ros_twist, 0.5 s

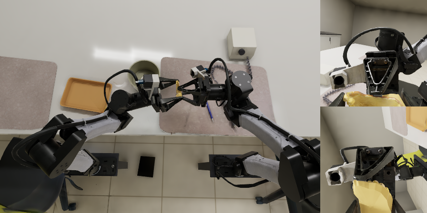R 244 -48 260, 0 100 -1, -24 -1 -97, 38. L 249 -35 268, 20 -96 21, -97 -16 16, 65. Camera -2 16 871, 30 1 -95, 1 -100 -1

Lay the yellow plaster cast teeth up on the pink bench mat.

right_twist: {linear: {x: 0.000, y: 0.000, z: 0.000}, angular: {x: 0.00, y: 0.00, z: 0.00}}
right_gripper: {position: 0.062}
left_twist: {linear: {x: 0.000, y: 0.000, z: 0.000}, angular: {x: 0.00, y: 0.00, z: 0.00}}
left_gripper: {position: 0.060}
